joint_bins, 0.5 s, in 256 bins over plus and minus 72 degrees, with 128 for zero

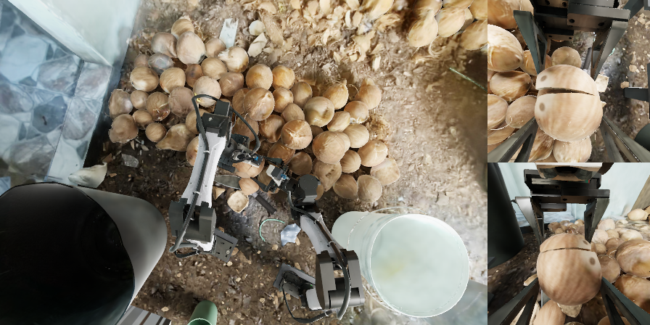R joints 32 119 54 46 -52 -13, 335 155 232, 8 98 -19, 100 -9 -3, 82. L joints 16 113 95 -85 27 108, 335 228 257, -6 -48 -88, -100 0 7, 82. Camera 257 184 1045, 9 4 -100, 44 -90 0

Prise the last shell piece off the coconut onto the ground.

127 128 129 127 127 127 192 128 128 128 129 127 126 183
